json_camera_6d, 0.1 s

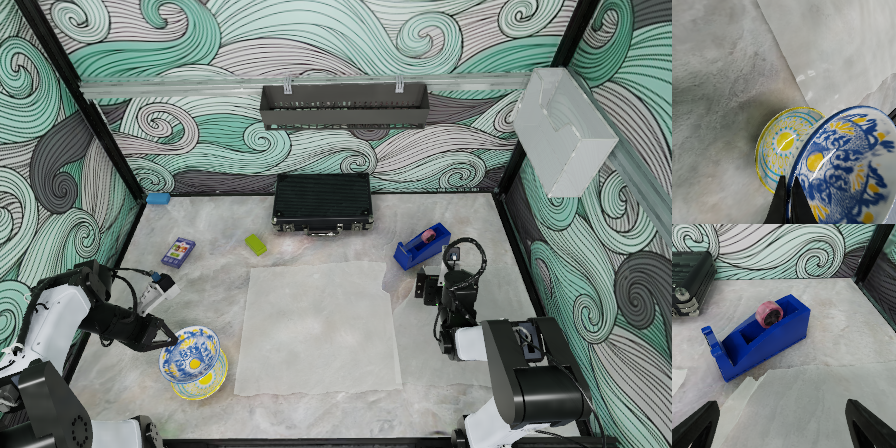R 260 120 945, 10 -43 90, 100 3 -9, 93. L -344 239 800, 52 48 71, 78 7 -62, 5. Camera 896, -1 -65 -76
{"right": {"position": [0.260, 0.120, 0.945], "rotation": [-0.013, -0.903, -0.430, 0.995, 0.030, -0.094], "gripper": 0.093}, "left": {"position": [-0.344, 0.239, 0.800], "rotation": [0.345, -0.875, 0.339, 0.783, 0.069, -0.619], "gripper": 0.005}}

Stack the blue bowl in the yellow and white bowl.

{"right": {"position": [0.260, 0.120, 0.945], "rotation": [-0.013, -0.902, -0.431, 0.995, 0.030, -0.095], "gripper": 0.093}, "left": {"position": [-0.345, 0.254, 0.814], "rotation": [0.350, -0.874, 0.337, 0.788, 0.080, -0.611], "gripper": 0.000}}
